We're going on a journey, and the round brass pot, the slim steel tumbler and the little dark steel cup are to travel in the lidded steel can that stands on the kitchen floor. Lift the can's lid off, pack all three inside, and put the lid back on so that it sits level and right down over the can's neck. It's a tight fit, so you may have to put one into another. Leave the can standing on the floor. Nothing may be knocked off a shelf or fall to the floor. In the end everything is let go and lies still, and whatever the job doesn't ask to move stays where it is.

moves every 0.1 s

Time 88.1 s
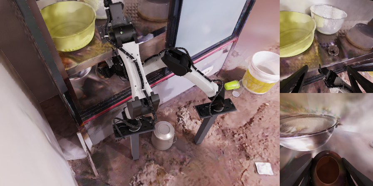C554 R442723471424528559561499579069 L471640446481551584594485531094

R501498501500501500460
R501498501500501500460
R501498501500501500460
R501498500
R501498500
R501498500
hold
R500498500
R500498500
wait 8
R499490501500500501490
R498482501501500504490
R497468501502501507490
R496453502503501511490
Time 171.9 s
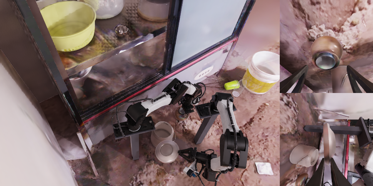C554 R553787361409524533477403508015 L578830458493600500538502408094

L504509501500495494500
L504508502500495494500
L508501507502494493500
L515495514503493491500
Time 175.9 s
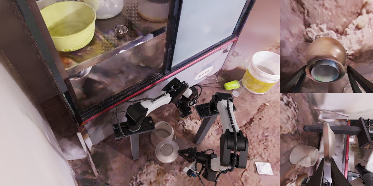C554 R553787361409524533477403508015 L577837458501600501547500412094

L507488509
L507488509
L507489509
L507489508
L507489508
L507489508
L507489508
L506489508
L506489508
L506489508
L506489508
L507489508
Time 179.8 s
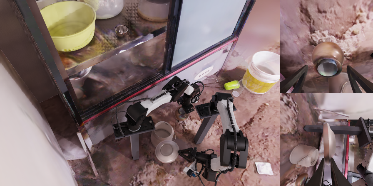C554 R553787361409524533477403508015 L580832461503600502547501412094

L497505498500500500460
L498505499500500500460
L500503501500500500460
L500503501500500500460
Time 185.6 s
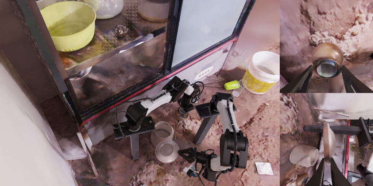C554 R553787361409524533477403508015 L581832461504600503547501412069

L497502499500500501512
L497502499500500501511
hold
hold
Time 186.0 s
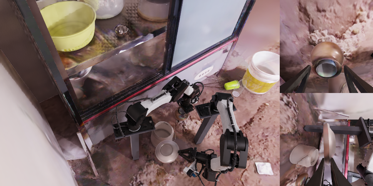C554 R553787361409524533477403508015 L580833460503600502547500412080

hold
L497503499500500501500
L494507496499500502500
L493509494
L491511493498500502500
L490513491498500503500
L490513491498500503500
L490513491498500503500
L491512492498500502500
L492510493
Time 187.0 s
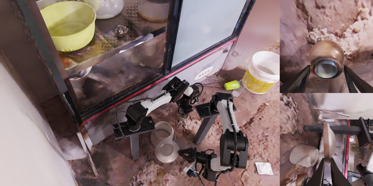C554 R553787361409524533477403508015 L579834459502600501547500412080

L494508495
L495506496
L498503498
L500499501500500500500
L500499501500500500460
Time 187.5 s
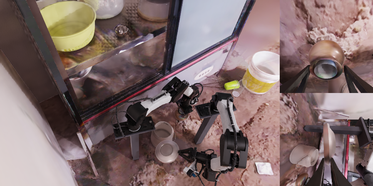C554 R553787361409524533477403508015 L579834459502600501547500412080

L499500500500500500460
L500500500499500500460
L500500499499500500460
L500500500500500500460
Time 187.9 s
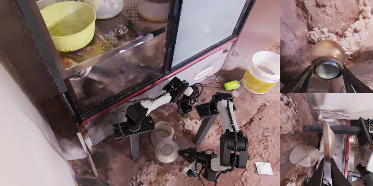C554 R553787361409524533477403508015 L579834459502600502547501412070

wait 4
L501494500499500500490
L501488500
L506480504500500499490
L511472509501499498490
L514464512502499497490
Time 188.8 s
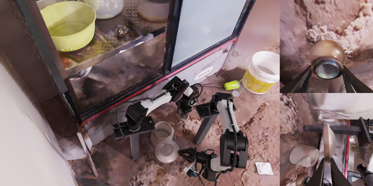C554 R553787362409524533477403508015 L577834458500600501547500412070

L517456514503500496490
L519446516503500495490
L525437523505500493490
L529431525507500491490
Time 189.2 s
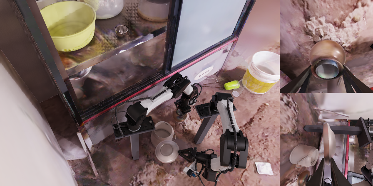C554 R553787362409524533477403508015 L574829455497600497548499412070

L529441526507500491490
L526443522507500491490
L520443516506500493490
L513437508504500495490
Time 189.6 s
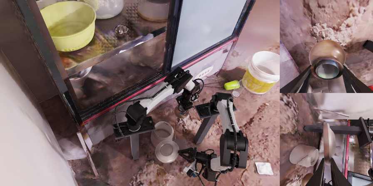C554 R553787362409524533477403508015 L575819456499600499547500412070

L513428508504500494490
L516420510506500493490
L520432514506500492490
L518433511506500493490
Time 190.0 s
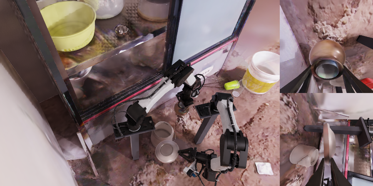C554 R553787362409524533477403508015 L574804455500600500547500412070

L511433505505500494490
L500434493503501496490
L500434492504501495490
L500440490505501495490
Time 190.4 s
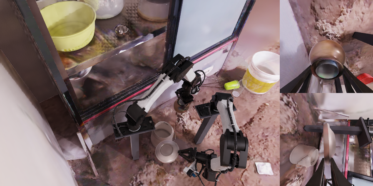C554 R553787362409524533477403508015 L570791451499600499547500412070

L500447487505501494490
L499456484505501494490
L497462483505501494490
L495466483505500494490
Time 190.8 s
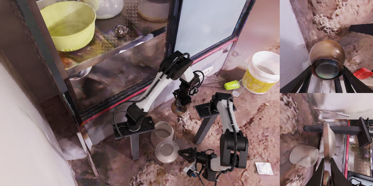C554 R553787362409524533477403508015 L563784442498600499546500411070

L494467483505500494490
L493469484506499493490
L493470483506499493490
L492473482506499493490
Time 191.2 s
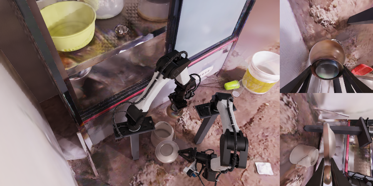C554 R553787362409524533477403508015 L554780432498600499545500411070

L491476481506499493490
L489479480505499494490
L488482479505499494490
L493485484505499494490
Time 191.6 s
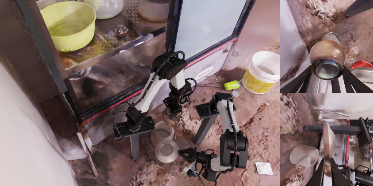C554 R553787362409524533477403508015 L545778422498600498545500411070

L497487489505499493490
L496490488505499493490
L492492484505498493490
L496492487505499494490
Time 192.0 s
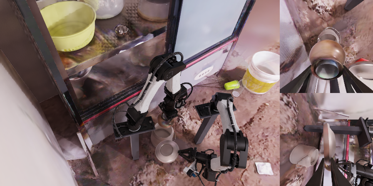C554 R553787362409524533477403508015 L538778414498600499545500411070

L499500492504499495490
L504506498504499496490
L504510499503498496490
L502511498502499498490
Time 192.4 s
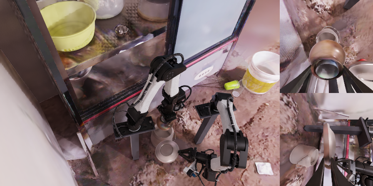C554 R553787362409524533477403508015 L537780412500600500545500411070

L499511499501498499490
L501509503502497498490
L504506505502498497490
L504506505502498497490
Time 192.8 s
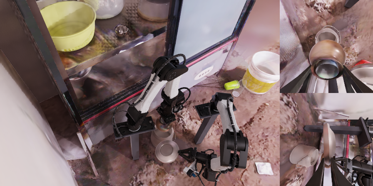C554 R553787362409524533477403508015 L537783412501600501545500411070

L503507503
L502507502
L502508502
L503507503
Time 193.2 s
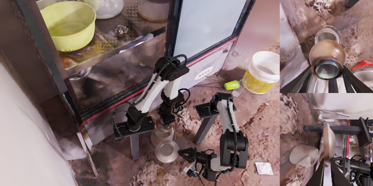C554 R553787362409524533477403508015 L537786412501600501545500411070

L503508503
L504505504
L505502505
L506499505
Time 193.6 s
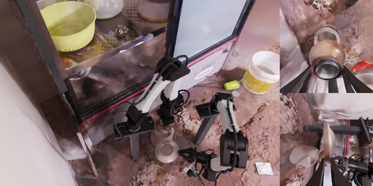C554 R553787362409524533477403508015 L536788411500600501545500411070

L506499505
L505499504
L505499504
L505498504
L504498504
L504499504
L505498504
L504499504
L504498504
L504499504
L504499504
L510507510502498498505
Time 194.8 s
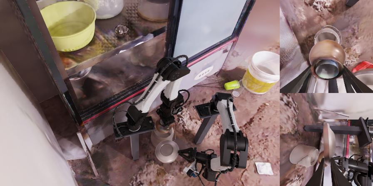C554 R553787362409524533477403508015 L537788412501600501545500411070

L516515516503497497500
L516525516503497497500
L513529514503497497500
L507531510502497498500
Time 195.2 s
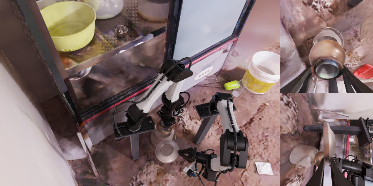C554 R553787362409524533477403508015 L539797413501600501546500411070

L503532506502497499500
L504526507502498498500
L507519508503498498500
L509514509503498497500
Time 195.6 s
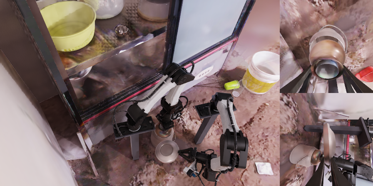C554 R553787362409524533477403508015 L538806413500600500546500411070

L508513509503498497500
L506514507502498498500
L505514506502498498500
L505520506502498498500
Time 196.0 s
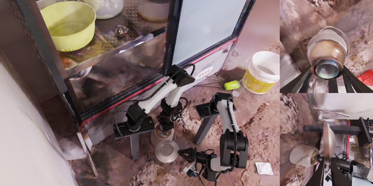C554 R553787362409524533477403508015 L538811413500600501546500411070

L505525506502498498500
L504529505
L503528505
L504519505
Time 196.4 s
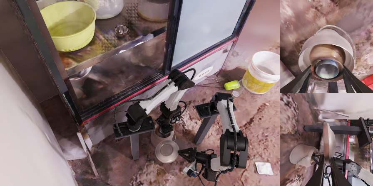C554 R553787362409524533477403508015 L538820413500600501546500411070

L505516506501498499500
L505514506
L505514506
L501513503
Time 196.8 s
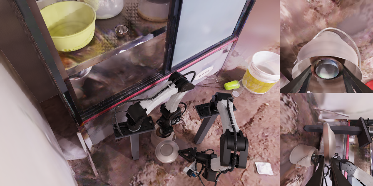C554 R553787362409524533477403508015 L539825414501600501546501411070

L500511502
L499510502
L500507502
L500504502
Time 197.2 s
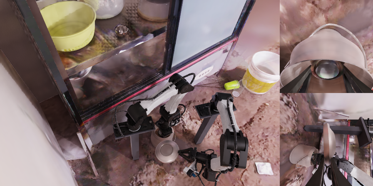C554 R553787362409524533477403508015 L538828413500600500546501411070

L500502500500499500500
L499502499
hold
hold
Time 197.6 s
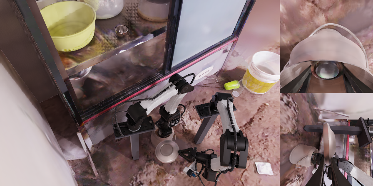C554 R553787362409524533477403508015 L538829413500600501546501411070

hold
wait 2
L500500500500500500514
L500500500500500500508
L500500500500500500506
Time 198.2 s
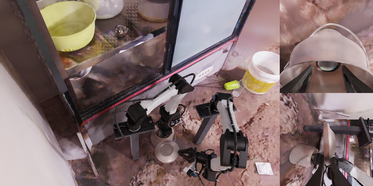C554 R553787362409524533477403508015 L538829413500600501547501412071

L500500500500500500505
L500500500500500500506
L501492502500499500506
L502484504501499499506
L502473503500499500506
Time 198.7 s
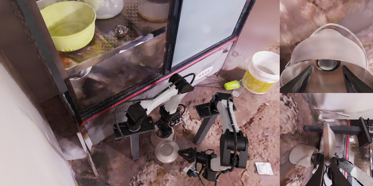C554 R553787362409524533477403508015 L537827413500600501547501412075

L500463502
L499456501499499501500
L498453500499499502500
L498453500
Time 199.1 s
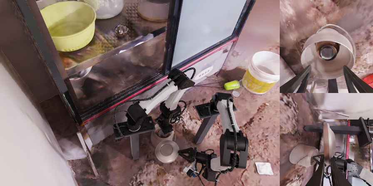C554 R553787362409524533477403508015 L537816413500600501547501412077

L496454499498499502500
L496453500499498503513
L495451503500497503513
L494449513503492505507
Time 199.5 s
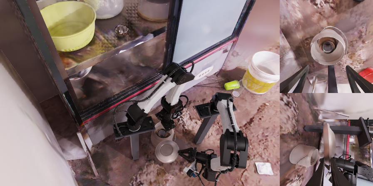C554 R553787362409524533477403508015 L538803414500600501548501412090

L491449521506488506500
L490447527509483507500
L488446528510480507500
L487443527510478507500
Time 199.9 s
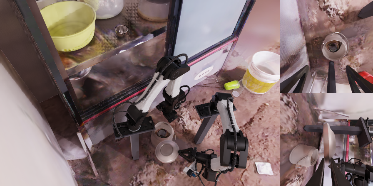C554 R553787362409524533477403508015 L539787423497599511561510422090

L487441527511477506500
L486438527512477506500
L487435528513477505500
L485432526514477504500
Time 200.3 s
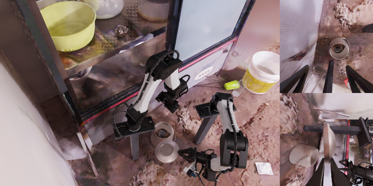C554 R553787362409524533477403508015 L538770431492597521576520438090

L481431523514477503500
L478429517515478503500
L476428515516479503500
L476426513516480502500
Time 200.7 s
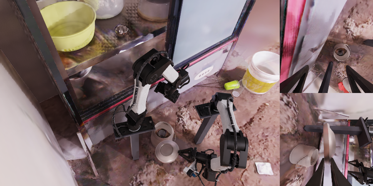C554 R553787362409524533477403508015 L534750437487594533587527458090

L475424513517481502500
L473422512517481501500
L471422511517481500500
L468422511517480499500
